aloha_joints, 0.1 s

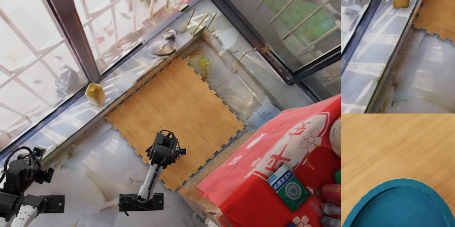R joints -19 141 38 30 37 63, 240 -417 82, 2 -64 -77, -100 -5 2, 64. L joints -15 47 63 -68 6 7, 198 161 501, 57 -26 -78, -41 -91 0, 93. Camera 166 -190 1747, 17 -12 -98, -1 -99 12
[-0.258, 0.822, 1.100, -1.181, 0.103, 0.128, 0.99, -0.331, 2.469, 0.666, 0.517, 0.642, 1.094, 0.68]

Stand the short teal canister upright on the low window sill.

[-0.258, 0.822, 1.100, -1.181, 0.102, 0.128, 1.00, -0.334, 2.472, 0.666, 0.529, 0.632, 1.083, 0.56]
